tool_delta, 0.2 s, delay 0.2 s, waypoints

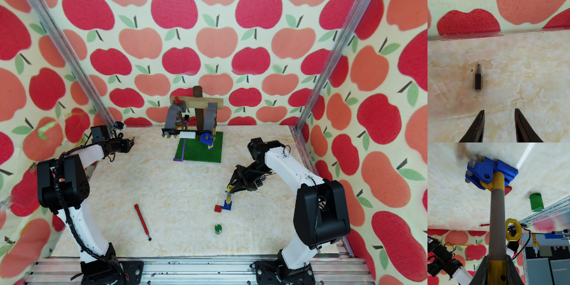R 67 654 315, -66 72 -22, 30 -1 -95, 19. L -452 719 604, 14 66 73, 99 -5 -15, 36. Camera 798, 0 76 65, 100 0 0

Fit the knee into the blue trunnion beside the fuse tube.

R501500500500500500481 L488462515509494499501
